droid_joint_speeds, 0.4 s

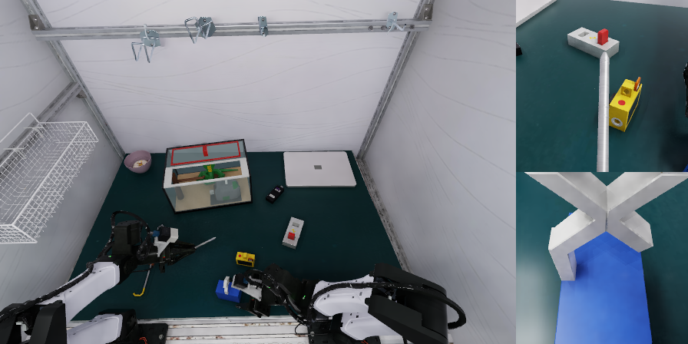R joints 64 73 11 26 -12 -8, 102 -14 40, 16 80 -57, 98 -21 -1, 62. L joints -2 65 20 -1 68 42, 213 145 124, 24 -93 -26, -97 -25 0, 16. Camera -129 -75 856, 67 0 -74, -2 -100 -2

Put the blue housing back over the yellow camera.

[0.00, -0.01, 0.00, -0.02, 0.01, 0.01, 0.33, 0.00, 0.00, 0.00, 0.00, 0.00, 0.00, 1.00]
